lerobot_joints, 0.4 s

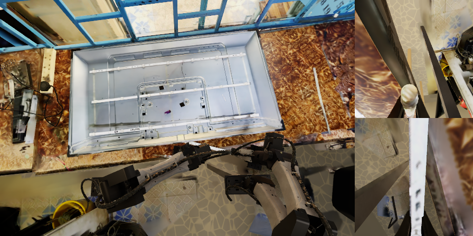R joints -17 66 20 -45 -12 -92, 126 -313 7, 4 20 -98, 97 -26 -1, 14. L joints -69 117 77 -62 -5 27, 127 19 25, 1 23 -97, -99 11 2, 15. Camera 150 -4 866, 20 2 -98, -2 -100 -2
{"right_j1.pos": -17.3, "right_j2.pos": 66.2, "right_j3.pos": 20.0, "right_j4.pos": -45.0, "right_j5.pos": -11.7, "right_j6.pos": -92.2, "right_grip.pos": 15, "left_j1.pos": -69.2, "left_j2.pos": 117.4, "left_j3.pos": 77.4, "left_j4.pos": -62.2, "left_j5.pos": -5.1, "left_j6.pos": 26.7, "left_grip.pos": 17}

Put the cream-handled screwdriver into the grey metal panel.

{"right_j1.pos": -17.3, "right_j2.pos": 66.2, "right_j3.pos": 20.0, "right_j4.pos": -45.0, "right_j5.pos": -11.7, "right_j6.pos": -92.2, "right_grip.pos": 0, "left_j1.pos": -68.6, "left_j2.pos": 103.6, "left_j3.pos": 80.1, "left_j4.pos": -77.3, "left_j5.pos": -5.6, "left_j6.pos": 27.5, "left_grip.pos": 0}
